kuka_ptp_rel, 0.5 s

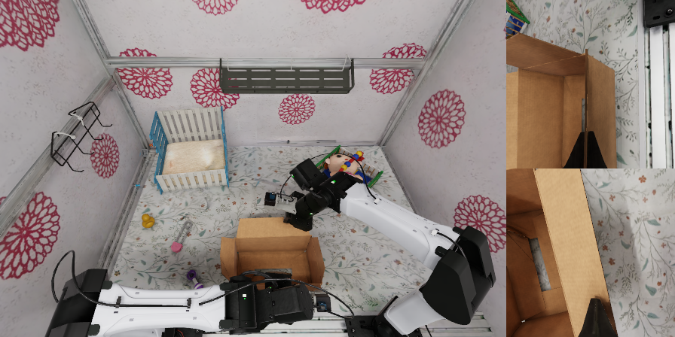R joints 36 95 78 -54 -16 -41, 272 -46 153, 10 42 -90, 98 -18 3, 0. L joints -85 80 55 -33 -20 16, 83 -40 144, 39 -48 -78, -90 -1 -44, 3. Camera -57 52 803, 64 1 -77, -1 -100 -1

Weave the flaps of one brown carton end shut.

R: PTP_REL {A1 -0.30, A2 0.61, A3 -0.75, A4 1.07, A5 -0.10, A6 -0.29}
L: PTP_REL {A1 -5.80, A2 0.91, A3 -2.99, A4 3.70, A5 -11.15, A6 0.54}
L: GRIP(0.0)
